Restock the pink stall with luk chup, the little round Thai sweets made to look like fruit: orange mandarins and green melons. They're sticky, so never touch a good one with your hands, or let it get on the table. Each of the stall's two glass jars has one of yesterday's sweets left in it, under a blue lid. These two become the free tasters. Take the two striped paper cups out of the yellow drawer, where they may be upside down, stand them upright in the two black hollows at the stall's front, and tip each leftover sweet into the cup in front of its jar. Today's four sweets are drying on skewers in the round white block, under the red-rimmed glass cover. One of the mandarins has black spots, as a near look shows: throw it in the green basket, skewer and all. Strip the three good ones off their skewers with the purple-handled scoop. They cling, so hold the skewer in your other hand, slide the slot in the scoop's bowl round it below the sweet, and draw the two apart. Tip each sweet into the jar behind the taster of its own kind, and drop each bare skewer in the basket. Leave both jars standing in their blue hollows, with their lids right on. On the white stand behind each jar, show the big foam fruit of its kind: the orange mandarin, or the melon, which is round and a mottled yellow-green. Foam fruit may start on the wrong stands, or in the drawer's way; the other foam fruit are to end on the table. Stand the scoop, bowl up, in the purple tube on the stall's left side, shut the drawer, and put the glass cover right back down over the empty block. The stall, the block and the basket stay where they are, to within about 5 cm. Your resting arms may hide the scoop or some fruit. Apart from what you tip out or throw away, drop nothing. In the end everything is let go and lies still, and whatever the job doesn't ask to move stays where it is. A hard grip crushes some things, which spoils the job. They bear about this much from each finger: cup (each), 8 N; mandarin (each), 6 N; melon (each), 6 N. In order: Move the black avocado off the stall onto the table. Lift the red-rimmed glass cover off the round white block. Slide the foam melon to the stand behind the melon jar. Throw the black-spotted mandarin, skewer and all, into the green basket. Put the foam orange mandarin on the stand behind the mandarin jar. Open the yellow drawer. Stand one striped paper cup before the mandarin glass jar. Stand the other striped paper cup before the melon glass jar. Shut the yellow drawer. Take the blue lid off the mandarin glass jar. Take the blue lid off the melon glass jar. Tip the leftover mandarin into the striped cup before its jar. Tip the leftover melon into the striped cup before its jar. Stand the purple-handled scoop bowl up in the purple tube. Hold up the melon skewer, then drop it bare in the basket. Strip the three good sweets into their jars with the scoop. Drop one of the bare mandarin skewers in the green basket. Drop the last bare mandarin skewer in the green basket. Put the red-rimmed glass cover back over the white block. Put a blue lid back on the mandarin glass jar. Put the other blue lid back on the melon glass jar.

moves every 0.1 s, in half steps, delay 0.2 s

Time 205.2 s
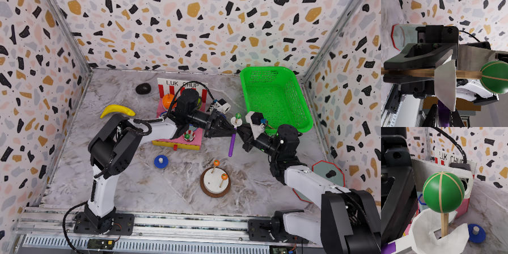C558 R542667356428516568569500573004 L541659342590504457505400502012

R494502496 L491490491504510496500
R496500496 L491492489504510496500
R496500498 L491492489504510496500
R496498498 L491490489504510496500
